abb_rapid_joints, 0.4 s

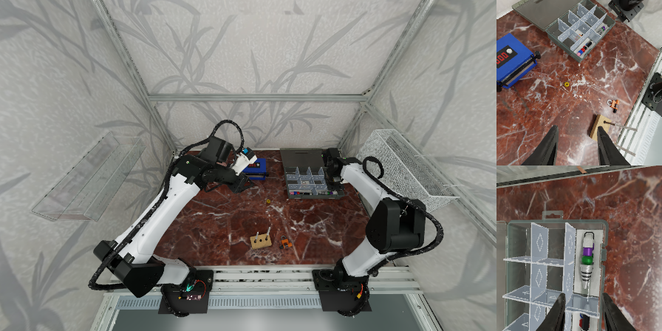R joints 2 101 81 -57 25 90, 374 -361 129, 22 -41 -88, -97 -5 -23, 32. L joints -30 85 95 -63 25 11, 283 60 300, 26 -64 -72, -79 -57 23, 36. Camera -45 55 798, 63 1 -77, 0 -100 -1
T_ROB_R: MoveAbsJ [2.5,100.8,81.1,-57.0,25.1,89.8], vmax, fine, tool0;
T_ROB_R: g_MoveTo 32.3;
T_ROB_L: MoveAbsJ [-29.9,84.8,94.9,-62.5,25.4,10.8], vmax, fine, tool0;
T_ROB_L: g_MoveTo 36.1;

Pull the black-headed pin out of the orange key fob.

T_ROB_R: MoveAbsJ [11.0,74.8,51.8,-44.6,17.9,62.7], vmax, fine, tool0;
T_ROB_R: g_MoveTo 51.0;
T_ROB_L: g_MoveTo 36.7;
